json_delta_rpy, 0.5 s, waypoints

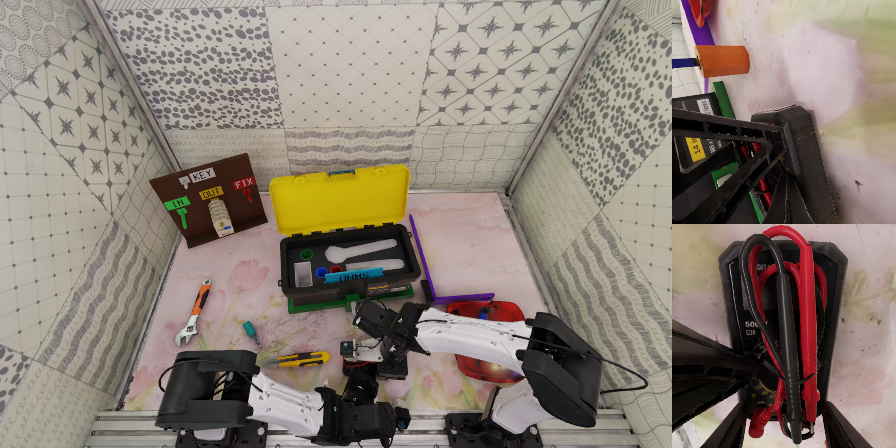R 138 -73 43, 2 9 -100, 100 -5 1, 56. L 110 -34 39, 69 -38 -61, -54 28 -79, 0. Camera -107 29 895, 62 2 -78, 0 -100 -2

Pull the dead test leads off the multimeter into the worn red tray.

{"right": {"position": {"x": -0.3, "y": -0.9, "z": -0.5}, "rotation": {"roll": 0.1, "pitch": 0.0, "yaw": -0.5}, "grip": 0.00}, "left": {"position": {"x": -0.1, "y": 1.8, "z": -3.9}, "rotation": {"roll": 1.1, "pitch": 0.2, "yaw": 0.1}}}
